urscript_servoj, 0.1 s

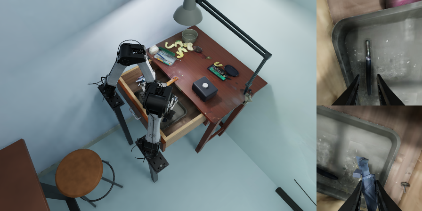R joints 38 107 30 8 5 19, 244 -61 -84, 33 15 -93, 31 -95 -4, 31. L joints -33 120 45 -25 -7 -114, 205 125 -114, -8 20 -98, 98 -15 -12, 38. Camera -129 -483 1002, 29 41 -87, 81 -58 -1
servoj([0.6587, 1.8683, 0.5229, 0.1355, 0.0886, 0.3285]) # right
rq_move(171) # right
servoj([-0.5718, 2.0968, 0.7848, -0.4448, -0.1222, -1.9955]) # left
rq_move(153) # left

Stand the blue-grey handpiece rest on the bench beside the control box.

servoj([0.6099, 1.6678, 0.5430, -0.1133, 0.0830, 0.3169]) # right
rq_move(185) # right
servoj([-0.5628, 2.0341, 0.7834, -0.5212, -0.1301, -1.9993]) # left
rq_move(151) # left
